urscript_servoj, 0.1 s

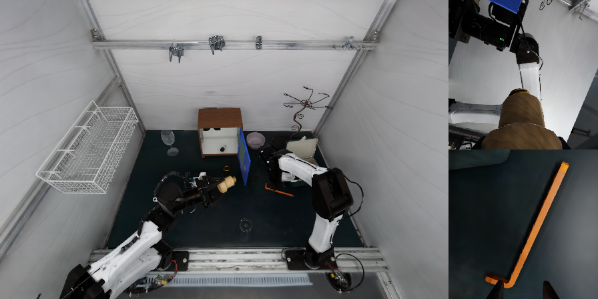R joints 23 108 78 -62 10 110, 319 -202 56, 3 -18 -98, -100 -6 -2, 33. L joints -33 46 24 26 36 -114, 197 64 284, 36 -93 5, 34 18 92, 54. Camera -130 65 883, 64 -1 -77, -1 -100 1
servoj([0.4016, 1.8916, 1.3577, -1.0895, 0.1751, 1.9163]) # right
rq_move(166) # right
servoj([-0.5758, 0.8105, 0.4183, 0.4486, 0.6309, -1.9923]) # left
rq_move(110) # left

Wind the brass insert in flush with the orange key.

servoj([0.3786, 1.9065, 1.3368, -1.1089, 0.2465, 1.9398]) # right
rq_move(168) # right
rq_move(221) # left
